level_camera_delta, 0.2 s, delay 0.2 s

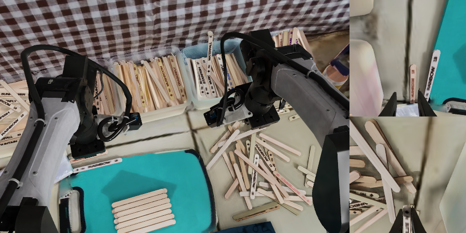R 177 718 339, -2 100 5, -32 -6 95, 10. L -178 708 272, -3 100 5, 28 6 -96, 26. Camera 758, 1 90 43, 100 -1 0

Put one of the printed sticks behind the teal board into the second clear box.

R499449510514501504496 L502537488492498498499
